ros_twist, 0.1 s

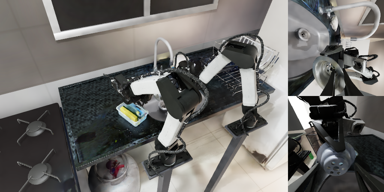R 280 133 133, -5 99 -12, 99 4 -9, 82. L 285 151 175, 37 -88 -29, 11 -27 96, 17. Camera -346 503 794, 66 -31 -69, -42 -91 0

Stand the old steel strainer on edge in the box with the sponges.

right_twist: {linear: {x: 0.002, y: -0.024, z: 0.003}, angular: {x: 0.02, y: 0.02, z: 0.01}}
right_gripper: {position: 0.082}
left_twist: {linear: {x: 0.008, y: 0.002, z: 0.000}, angular: {x: 0.03, y: -0.01, z: -0.01}}
left_gripper: {position: 0.003}
